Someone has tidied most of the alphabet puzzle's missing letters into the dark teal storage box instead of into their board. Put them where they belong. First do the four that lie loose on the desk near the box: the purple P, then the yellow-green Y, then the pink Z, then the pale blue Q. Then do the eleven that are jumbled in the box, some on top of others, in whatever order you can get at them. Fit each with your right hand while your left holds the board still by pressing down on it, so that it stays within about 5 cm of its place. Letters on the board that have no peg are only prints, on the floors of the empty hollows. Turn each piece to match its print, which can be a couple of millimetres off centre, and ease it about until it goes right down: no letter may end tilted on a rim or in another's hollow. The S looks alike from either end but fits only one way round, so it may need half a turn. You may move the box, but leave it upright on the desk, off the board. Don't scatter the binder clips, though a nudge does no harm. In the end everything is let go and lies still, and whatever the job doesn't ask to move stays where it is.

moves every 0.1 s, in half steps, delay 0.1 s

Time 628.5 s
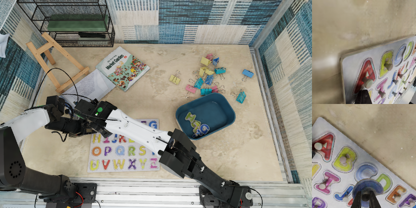C566 R447687309496597525575486564009 L427693304564577505576436505000

R504550496498496492500 L482526491495500514500
R502544498500496494500 L484526491495500514500
R504542496498496492500 L484526491495500514500
R506540496498496492500 L484526491495500514500
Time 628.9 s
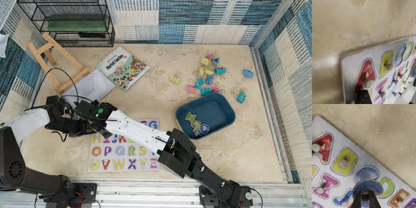C566 R447689309496597525575486565009 L427693304564577505576436505000

R506536496498496492500 L484526491495500514500
R506536496498496492500 L484526491495500514500
R506536496498496492500 L484526491495500514500
R506534496498496492500 L484526491495500514500
